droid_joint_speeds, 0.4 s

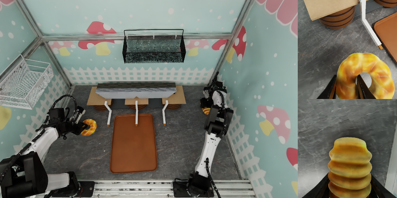R joints -22 144 125 -53 -6 -24, 527 -495 16, 31 -3 -95, 5 -100 4, 59. L joints 13 76 44 -26 22 33, 323 319 96, 56 -24 -79, -41 -91 -1, 32. Camera -119 -75 894, 63 0 -78, 0 -100 0

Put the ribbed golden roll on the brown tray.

[0.00, 0.00, 0.00, 0.00, 0.00, 0.00, 0.41, -0.32, -0.22, -0.16, -0.04, -0.01, -0.02, 0.69]
